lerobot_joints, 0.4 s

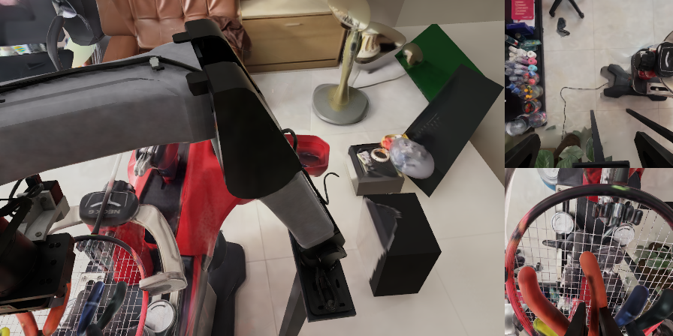R joints 11 114 114 -89 1 100, 369 -153 1109, 0 0 -100, -100 -3 0, 13. L joints 12 77 98 -85 7 12, 272 270 1240, 44 -2 -90, -3 -100 1, 92. Camera 148 -2 1508, -8 -62 -78, -99 12 0
{"right_j1.pos": 11.4, "right_j2.pos": 114.2, "right_j3.pos": 113.7, "right_j4.pos": -88.8, "right_j5.pos": 0.5, "right_j6.pos": 99.8, "right_grip.pos": 14, "left_j1.pos": 12.1, "left_j2.pos": 76.8, "left_j3.pos": 98.3, "left_j4.pos": -85.2, "left_j5.pos": 7.3, "left_j6.pos": 12.0, "left_grip.pos": 100}

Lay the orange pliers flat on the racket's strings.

{"right_j1.pos": 11.4, "right_j2.pos": 114.1, "right_j3.pos": 113.5, "right_j4.pos": -89.0, "right_j5.pos": 0.5, "right_j6.pos": 99.9, "right_grip.pos": 28, "left_j1.pos": 12.1, "left_j2.pos": 76.8, "left_j3.pos": 98.3, "left_j4.pos": -85.2, "left_j5.pos": 7.3, "left_j6.pos": 12.0, "left_grip.pos": 100}
